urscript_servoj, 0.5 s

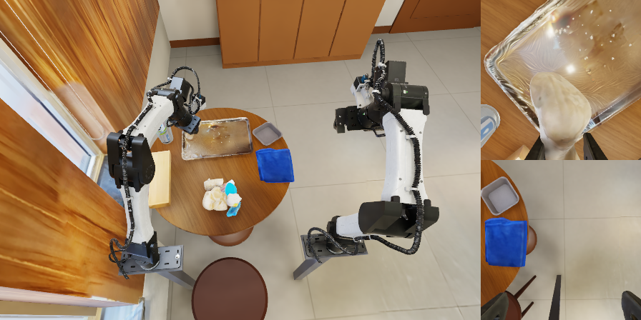R joints -13 76 97 -83 -6 -10, 275 -353 309, 47 1 -88, -1 -100 -1, 94. L joints -16 121 109 -61 6 20, 455 161 123, 25 -17 -95, -60 -80 -1, 30. Camera -193 2 900, 53 -2 -85, -7 -100 -3
servoj([-0.2183, 1.3347, 1.6991, -1.4545, -0.1071, -0.1826]) # right
rq_move(0) # right
servoj([-0.2849, 2.1168, 1.9070, -1.0684, 0.0964, 0.3431]) # left
rq_move(173) # left

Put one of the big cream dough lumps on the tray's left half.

servoj([-0.2495, 2.3680, 2.2025, -1.0774, -0.0219, -0.0661]) # left
rq_move(180) # left
